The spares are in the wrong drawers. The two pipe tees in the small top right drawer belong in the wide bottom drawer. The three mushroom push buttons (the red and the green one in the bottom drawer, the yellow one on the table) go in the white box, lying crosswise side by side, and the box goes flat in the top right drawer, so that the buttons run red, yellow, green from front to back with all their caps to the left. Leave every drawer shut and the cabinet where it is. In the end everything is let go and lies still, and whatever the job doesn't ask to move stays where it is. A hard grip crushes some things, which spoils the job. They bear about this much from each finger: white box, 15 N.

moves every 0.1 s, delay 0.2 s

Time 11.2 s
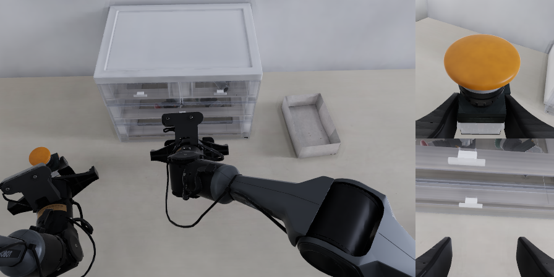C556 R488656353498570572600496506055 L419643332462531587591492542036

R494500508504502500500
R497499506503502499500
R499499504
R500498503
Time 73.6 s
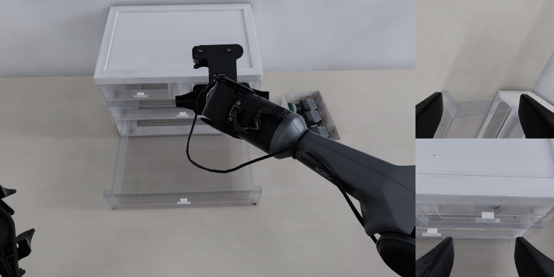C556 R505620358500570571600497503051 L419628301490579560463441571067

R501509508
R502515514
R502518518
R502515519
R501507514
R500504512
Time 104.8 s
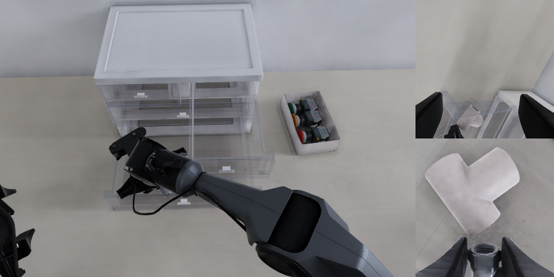C556 R469666336491593535581487556028 L419628301490579560462441571067

R506500503
R506500503
R506500503
R506501503
R505500503
R504500503
R503500502
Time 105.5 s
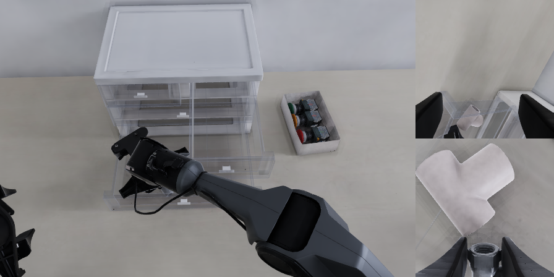C556 R470666336492593536582485556028 L419628301490579560462441571067

hold
hold
hold
hold
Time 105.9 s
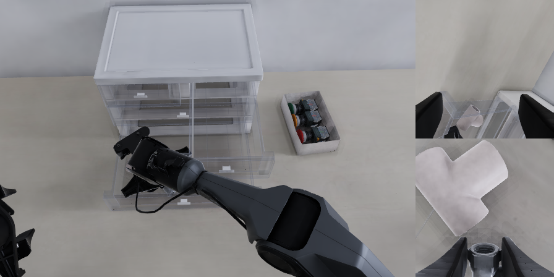C556 R471667337494593536582484555028 L419628301490579560462441571067

R499499500500500501514
R499499500500499501512
R499499500500499501507
R498499498
R498499498
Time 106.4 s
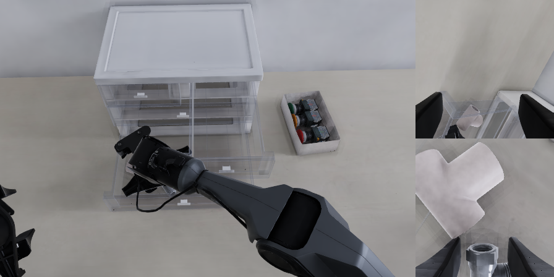C556 R472667337494593536582484555039 L419628301490579560462441571067

R498498498
R491489499501499503500
R484480499503498505500
R473465499506497509500
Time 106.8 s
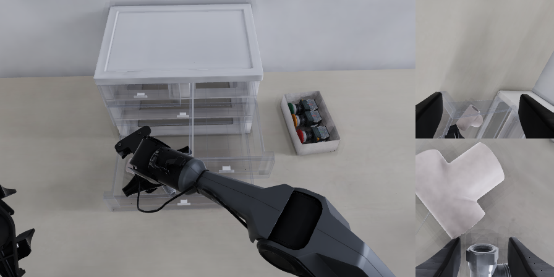C556 R471667337493593536582485555039 L419628301490579560462441571067

R467455499507496512500
R473440499507496513500
R483429500507495513500
R501425502505495511500
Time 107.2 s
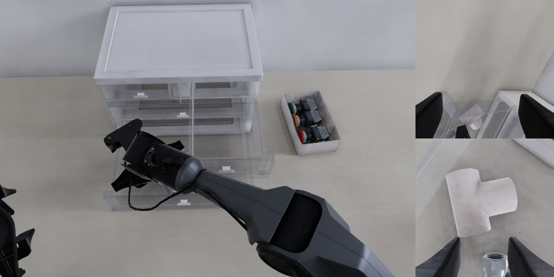C556 R465658338485590540582489557039 L419628301490579560462441571067

R515425506504496509500
R531433510503498507500
R542442512502499505500
R552453514501500503500
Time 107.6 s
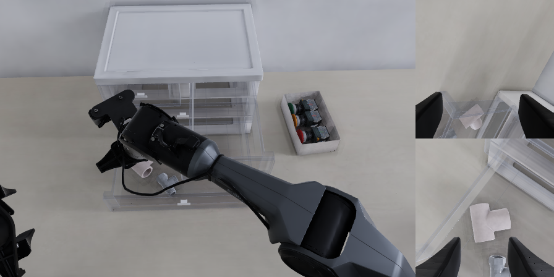C556 R462637338472585544580495560039 L419628301490579560462441571067

R556458515501501503500
R553470514
R547479513500502502500
R542485512500502502500
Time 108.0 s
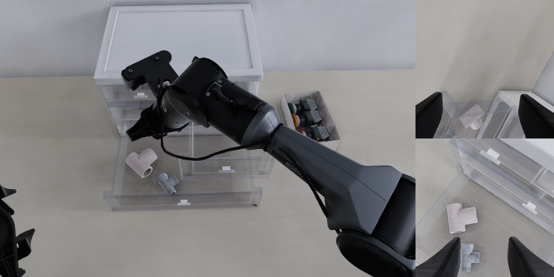C556 R478619342468583545580498560039 L419628301490579560462441571067

R529491508
R529494509500502501500
R533495510500503501500
R539496511500504501500
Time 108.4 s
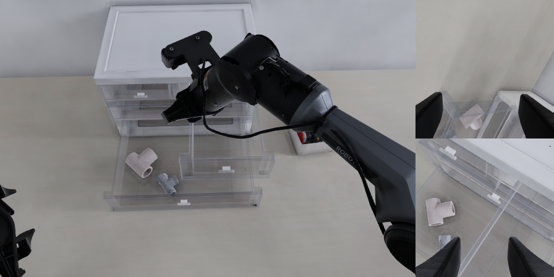C556 R494613347469583546582500557039 L419628301490579560462441571067

R531496510501503501500
R531497510501504501500
R533500510500504501500
R540501511500505501500
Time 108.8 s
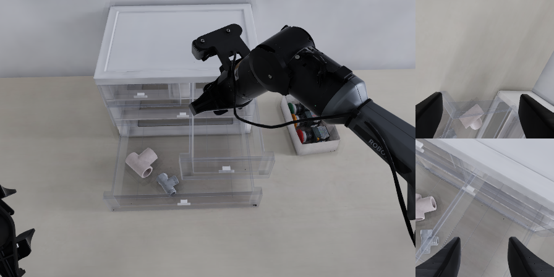C556 R505612350471584546584500554039 L419628301490579560462441571067

R531501510500504501500
R531502510500505501495
R533504511500505501495
R539506512500506501500
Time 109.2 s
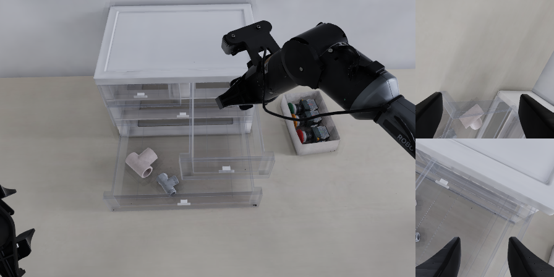C556 R517613353474584547587500549038 L419628301490579560462441571067

R531504510501505501500
R530506510501505501500
R532507510500505501500
R538509512500506501500
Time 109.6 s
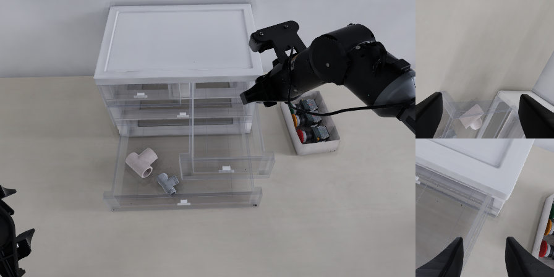C556 R528616356477585548590501543035 L419628301490579560462441571067

R531507510500505501500
R530509510501506501500
R532511511501506501500
R537513512501507501500
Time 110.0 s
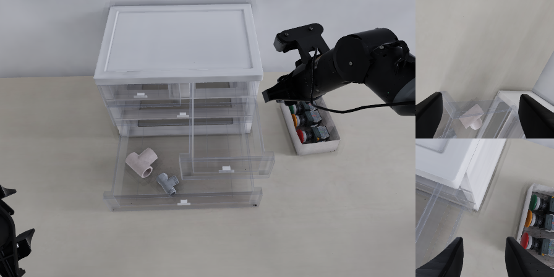C556 R540619358480585548593501537035 L419628301490579560462441571067

R530510510500506501500
R529511510500506501500
R531514511500506501500
R536519513500507501500
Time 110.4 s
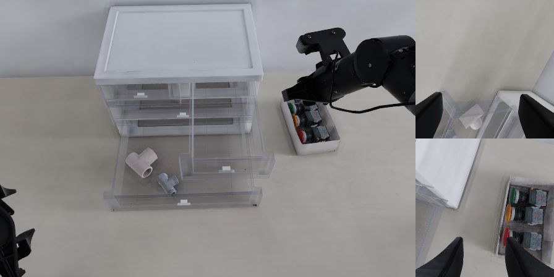C556 R549623361483585549595502530035 L419628301490579560462441571067

R529518511500505501500
R528522511500505501500
R530524512500505500500
R535527514500507500500
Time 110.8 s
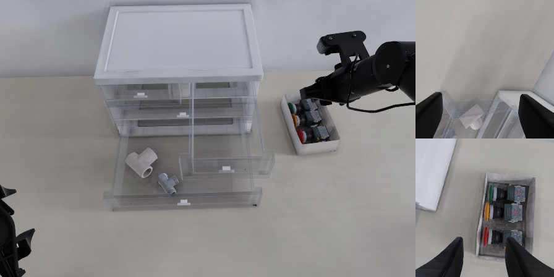C556 R561627364486585551597502523035 L419628301490579560462441571067

R528523511499505500500
R526525511500505501500
R527528512501505500500
R529531513501505500500
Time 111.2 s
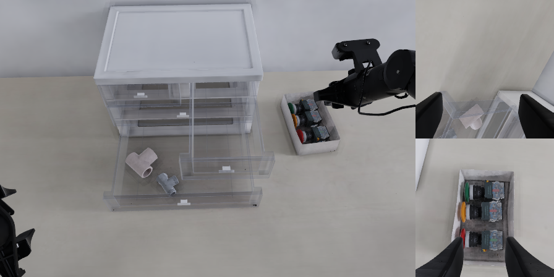C556 R570633367489585552598502517035 L419628301490579560462441571067

R525527511501504500500
R516526509502502500495
R508524508503501499495
R504523508503500499500
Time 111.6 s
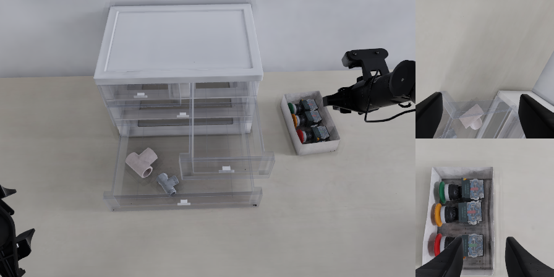C556 R578641370492584553599502513034 L419628301490579560462441571067

R503521507503500499500
R503518506
R503516506502501499500
R503515505502501499500
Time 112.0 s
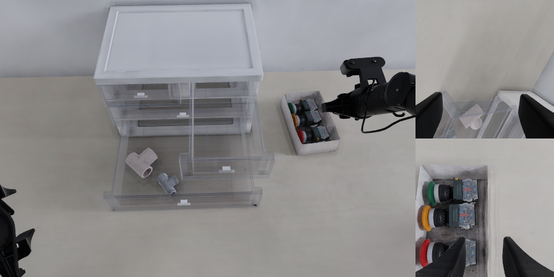C556 R579646372492583556599500513030 L419628301490579560462441571067

R502514505
R502514504501500499500
R501513504
R500511503
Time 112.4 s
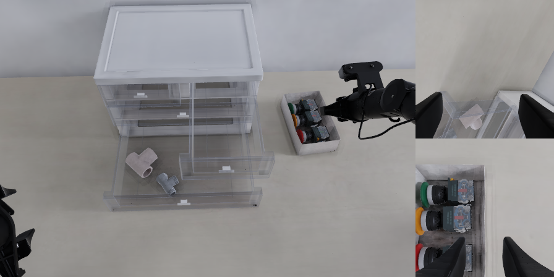C556 R580649373494581558599499512030 L419628301490579560462441571067

R500508502
R500507501
R500506501
R500506501
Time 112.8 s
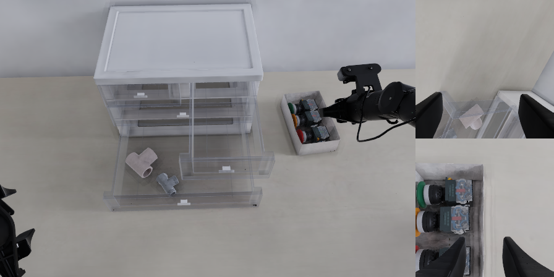C556 R580651373494581559599498513030 L419628301490579560462441571067

R500506501
R500505501
R500503501
hold
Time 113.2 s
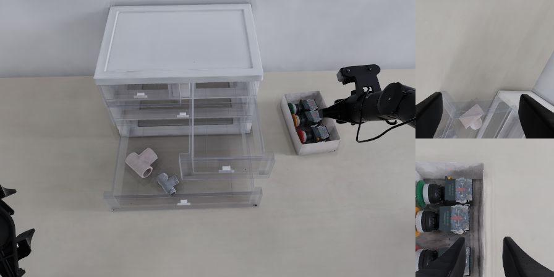C556 R580652373494581558599498513030 L419628301490579560462441571067

hold
hold
hold
R498508512501499500483
R497516523500499500483
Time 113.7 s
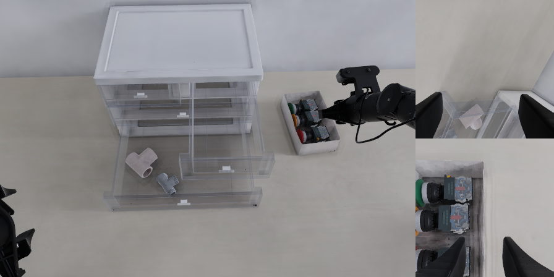C556 R580653373494581558599498513030 L419628301490579560462441571067

R497517525500499500491
R497516523
R497514519
R497512516500499500500
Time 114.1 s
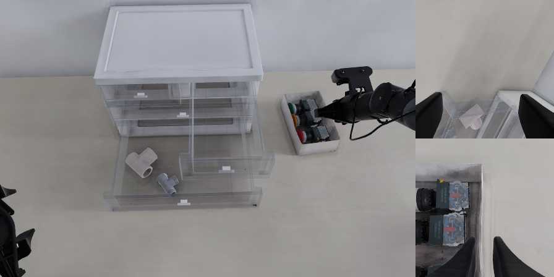C556 R580659379494582557599499513014 L419628301490579560462441571067

R497507511
R499506506
R501502504
R502502503
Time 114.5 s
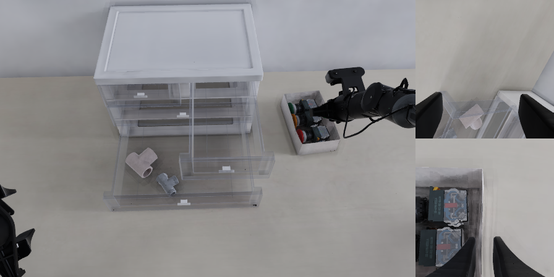C556 R579663383493582557599499514014 L419628301490579560462441571067

R502504503499500500500
R502506503
R502506502
R502504502499500500500
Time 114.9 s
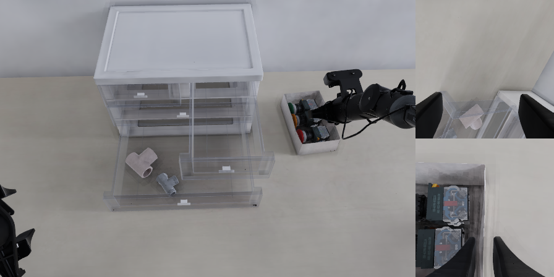C556 R579666383493583556599499515014 L419628301490579560462441571067

R502501502
R502499502
R500497502500500500492
R498497502500500500492
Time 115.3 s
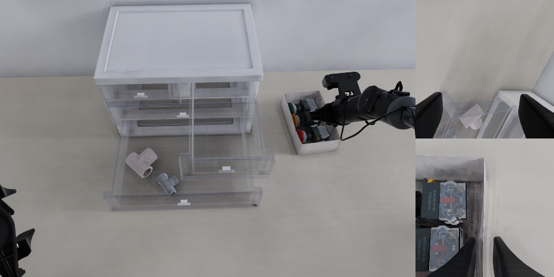C556 R579668383493583555599499514014 L419628301490579560462441571067

R498497502
R499497501
R499497501
R499497501
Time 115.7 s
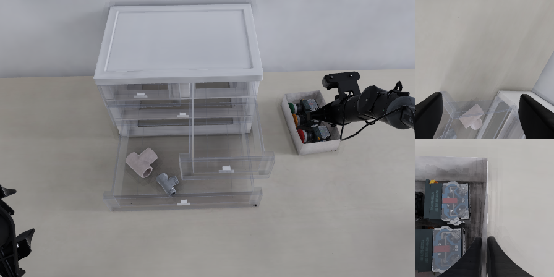C556 R579668383493583555599499515003 L419628301490579560462441571067

R499497501
R499497501
R499497501
R499498501
R499498501
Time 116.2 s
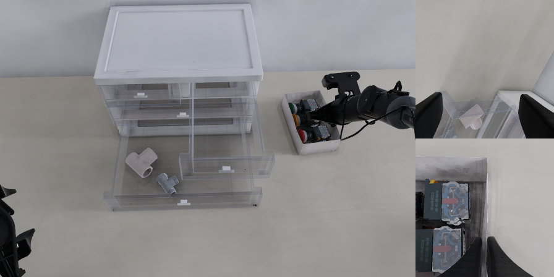C556 R579668383493583555599499514003 L419628301490579560462441571067

R499498501
R499498501
R499498501
hold
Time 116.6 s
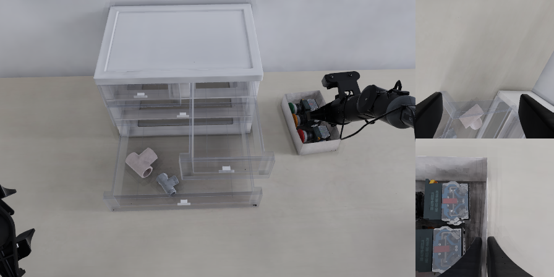C556 R579668383493584554599499514003 L419628301490579560462441571067

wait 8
R501491500
R501482500
R500465498
R499449498
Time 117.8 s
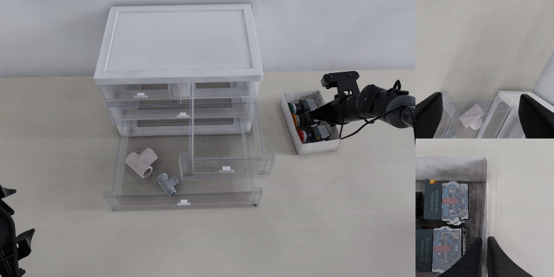C556 R578668383492584554599500515003 L419628301490579560462441571067

R497436492503502500500
R494431486504502500500
R491431480504502500500
R490433477504502500500
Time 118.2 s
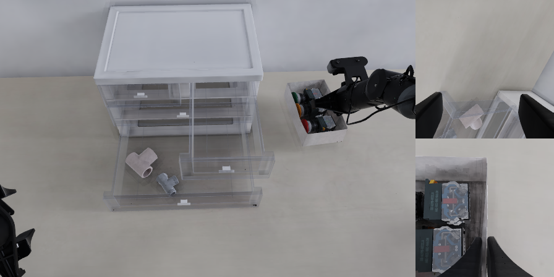C556 R578653382493584554599499513003 L419628301490579560462441571067

R489435474503502500500
R490437473503502500500
R489437474503502500500
R489434476503503500500
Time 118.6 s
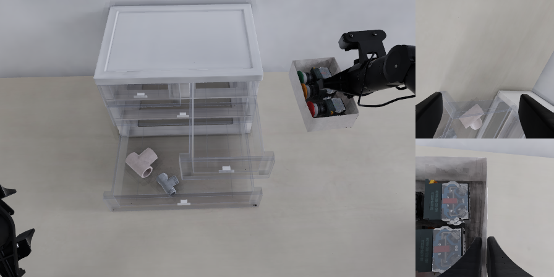C556 R575631376494581558599499511003 L419628301490579560462441571067

R482437476504503500500
R474442475504503500500
R466460478504502500500
R461474481503501501500
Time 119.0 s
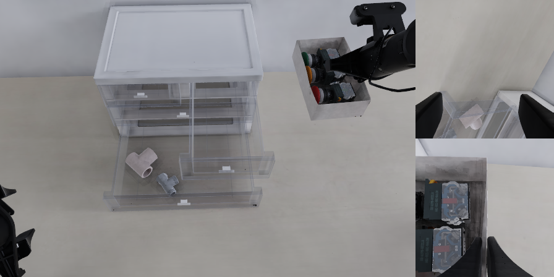C556 R571611368497579561600498508003 L419628301490579560462441571067

R465485486
R465491488502502500500
R463493489503502500500
R467494490503502500500
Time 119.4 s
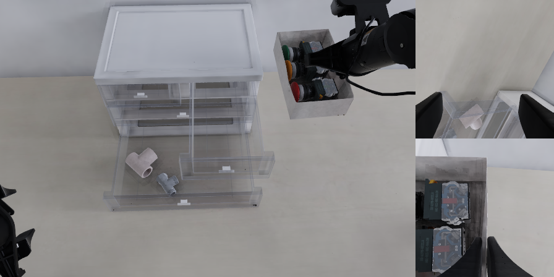C556 R557604362497578562600498508003 L419628301490579560462441571067

R465494490503501500500
R462495489503501500500
R466495491503502500500
R465497492503502500500
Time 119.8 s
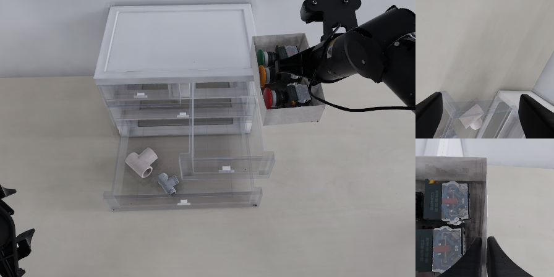C556 R545603358498577563600497507003 L419628301490579560462441571067

R464500493
R467501493
R479501496
R483501497
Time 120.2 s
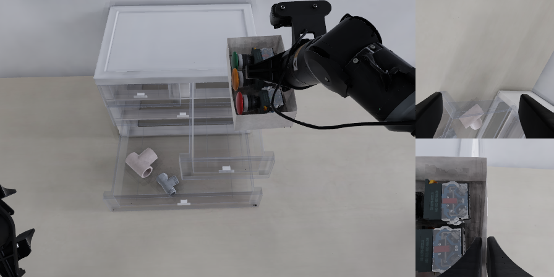C556 R533602355498576565600497506003 L419628301490579560462441571067

R485501498
R485500498501501499500
R486500499
R489500499
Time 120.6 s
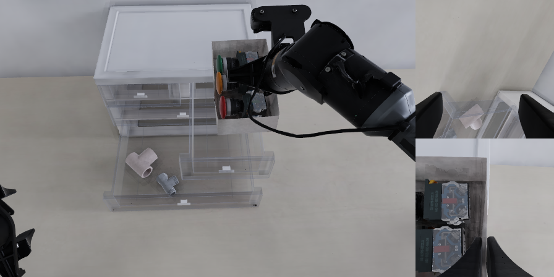C556 R526602353499576565600497505003 L419628301490579560462441571067

R491500500
R492501500502501499500
R493500500
R493500500
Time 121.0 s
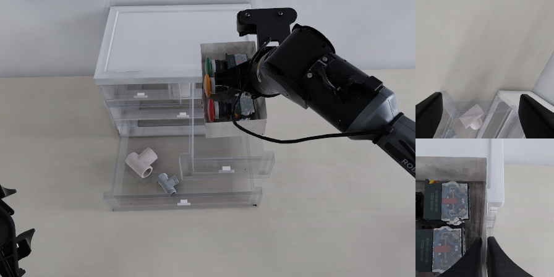C556 R521602352498575566600498505003 L419628301490579560462441571067

R495500500
R497500501
hold
R501500502
